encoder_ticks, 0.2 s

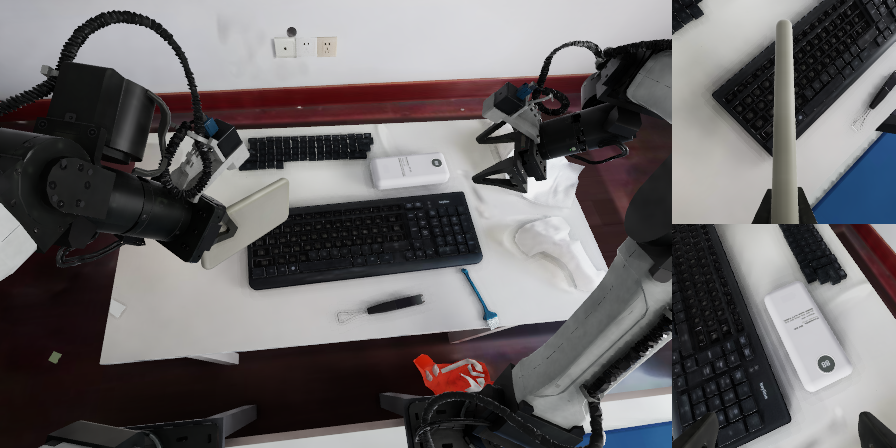R joints -28 125 97 -72 -44 -100, 392 -305 128, 22 67 -70, 93 -36 -5, 84. L joints -15 78 60 -53 21 19, 265 100 185, 20 -42 -88, -62 -75 22, 11. Camera 72 -9 599, 41 -8 -91, -9 -100 4
1730,3466,3146,1230,1542,911,84,1882,2935,2728,1440,2286,2263,11

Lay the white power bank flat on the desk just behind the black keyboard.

1675,3423,3122,1254,1525,929,85,1835,2995,2768,1534,2325,2259,0
